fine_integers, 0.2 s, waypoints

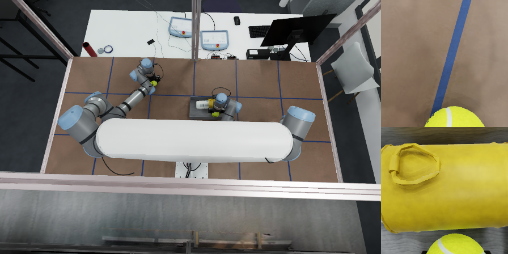R 420 -199 43, 0 0 -100, 1 -100 0, 68. L 708 362 29, -1 0 -100, 24 -97 0, 67. Camera -176 5 1581, 29 1 -96, 2 -100 0
42012,-19904,4341,31414,86,13,6803,70840,36169,2880,-31161,-3781,121,6703

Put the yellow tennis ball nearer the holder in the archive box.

42001,-20076,3958,31405,30,6,2753,70840,36167,2876,-31158,-3783,121,2715
